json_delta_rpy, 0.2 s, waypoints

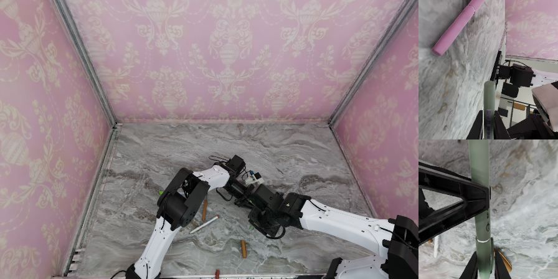R 187 -72 68, 16 23 -96, -59 -76 -28, 17. L 247 -104 63, -54 -78 -31, -15 -27 95, 10. Camera -93 111 891, 63 -3 -78, -2 -100 2

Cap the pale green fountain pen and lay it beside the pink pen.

{"right": {"position": {"x": 35.5, "y": -17.0, "z": 5.9}, "rotation": {"roll": -5.2, "pitch": -10.0, "yaw": -1.8}, "grip": 0.11}, "left": {"position": {"x": -27.9, "y": 26.2, "z": 6.0}, "rotation": {"roll": 0.9, "pitch": 1.0, "yaw": -11.8}, "grip": 0.03}}
